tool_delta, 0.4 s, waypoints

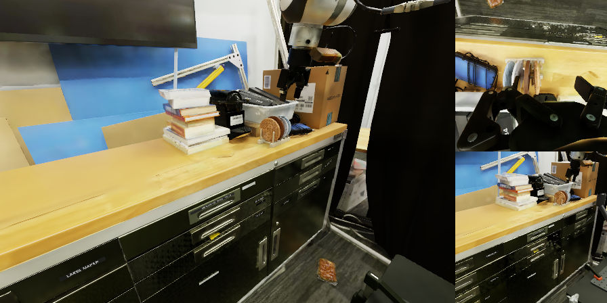R 223 85 681, -11 98 15, -77 1 -63, 88. Camera 626, -2 38 92, 100 4 0

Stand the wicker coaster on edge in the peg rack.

R503501498499501500499
